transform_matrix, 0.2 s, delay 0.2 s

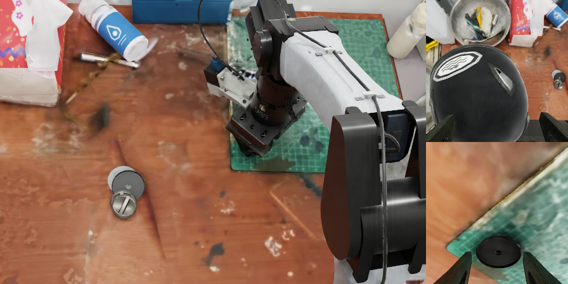R 386 -182 22, -2 -1 -100, 71 -70 -1, 58. L 281 279 299, 47 2 -88, 1 -100 -2, 92. Camera 8 0 798, 43 -13 -89, -6 -99 11
right matrix: 0.702 0.712 -0.025 0.386 0.712 -0.702 -0.005 -0.182 -0.021 -0.014 -1.000 0.022; gripper: 0.058
left matrix: 0.883 0.009 0.469 0.281 0.000 -1.000 0.020 0.279 0.469 -0.018 -0.883 0.299; gripper: 0.092

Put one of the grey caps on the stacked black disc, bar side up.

right matrix: 0.807 0.586 0.075 0.372 0.586 -0.810 0.021 -0.144 0.073 0.027 -0.997 0.095
left matrix: 0.883 0.008 0.470 0.281 -0.001 -1.000 0.020 0.279 0.470 -0.018 -0.882 0.300
